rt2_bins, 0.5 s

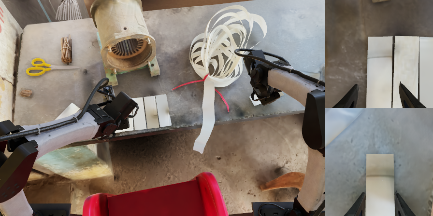R 438 -398 14, 18 -49 -85, -94 -34 0, 41. L 338 174 26, 46 9 -89, 15 -99 -2, 59. Camera -1 8 866, 41 -1 -91, -1 -100 0

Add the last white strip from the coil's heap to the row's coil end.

0 127 141 166 127 116 149 155 132 129 153 121 116 123 87
